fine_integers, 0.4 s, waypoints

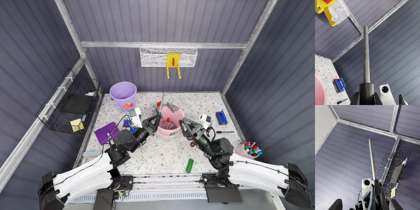R 187 -62 364, 63 67 39, 41 14 -90, 54. L 212 58 369, 71 -68 20, -53 -32 79, 16. Camera -141 71 878, 64 -2 -76, -2 -100 1
18720,-6195,36431,-11622,3294,-8439,5378,21194,5807,36933,14731,1221,11984,1584

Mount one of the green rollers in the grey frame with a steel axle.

22229,-9504,31586,-16169,3973,-7614,5410,24152,10860,33801,18229,-4862,12135,0
